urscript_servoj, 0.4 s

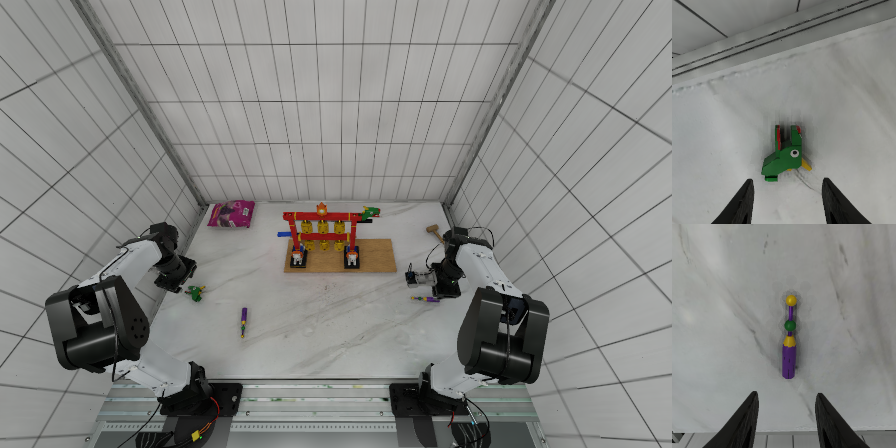R joints -16 94 67 -63 -1 -101, 273 -377 76, 0 0 -100, 100 -8 0, 41. L joints 21 98 70 -54 -8 -53, 303 444 75, 6 20 -98, 96 -27 0, 51. Camera -47 -62 794, 64 1 -77, 0 -100 -1
servoj([-0.2756, 1.6350, 1.1626, -1.0955, -0.0093, -1.7637]) # right
rq_move(141) # right
servoj([0.3656, 1.7111, 1.2254, -0.9487, -0.1467, -0.9300]) # left
rq_move(113) # left

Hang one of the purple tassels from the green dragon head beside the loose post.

servoj([-0.2744, 1.6637, 1.0834, -0.9873, -0.0110, -1.7617]) # right
rq_move(140) # right
